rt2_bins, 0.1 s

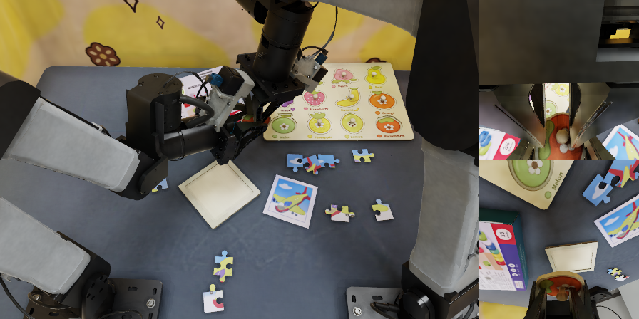R 291 0 121, -17 23 -96, -84 -54 2, 23. L 286 4 111, 51 -81 -29, -84 -54 1, 44. Camera -84 0 564, 54 5 -84, 4 -100 -3

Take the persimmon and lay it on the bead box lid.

0 129 126 129 128 128 127 189 127 130 128 128 128 128 145
